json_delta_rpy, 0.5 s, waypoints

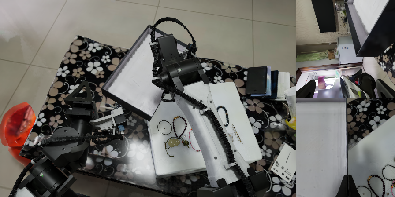R 420 -16 238, 50 1 -87, -27 -95 -16, 2. L 289 203 292, 98 19 -10, -11 2 -99, 94. Camera 63 -19 812, 44 10 -89, 22 -97 0

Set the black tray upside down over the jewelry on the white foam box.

{"right": {"position": {"x": 0.0, "y": 5.9, "z": 12.2}, "rotation": {"roll": 3.2, "pitch": -1.2, "yaw": 1.0}, "grip": 0.00}, "left": {"position": {"x": -25.6, "y": -67.4, "z": -20.0}, "rotation": {"roll": 10.4, "pitch": -4.1, "yaw": -12.4}}}
